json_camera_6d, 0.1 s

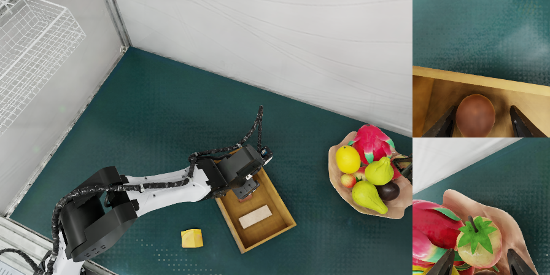R 542 87 725, -8 -24 97, 74 63 22, 60. L 122 113 781, 47 9 88, 55 74 -38, 64. Camera 774, -2 -45 -89
{"right": {"position": [0.542, 0.087, 0.725], "rotation": [0.665, -0.736, -0.127, 0.743, 0.632, 0.220], "gripper": 0.060}, "left": {"position": [0.122, 0.113, 0.781], "rotation": [0.684, -0.664, -0.302, 0.554, 0.743, -0.377], "gripper": 0.064}}

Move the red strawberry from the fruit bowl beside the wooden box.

{"right": {"position": [0.543, 0.083, 0.735], "rotation": [0.656, -0.742, -0.138, 0.751, 0.626, 0.210], "gripper": 0.060}, "left": {"position": [0.122, 0.109, 0.785], "rotation": [0.674, -0.670, -0.311, 0.561, 0.738, -0.375], "gripper": 0.064}}
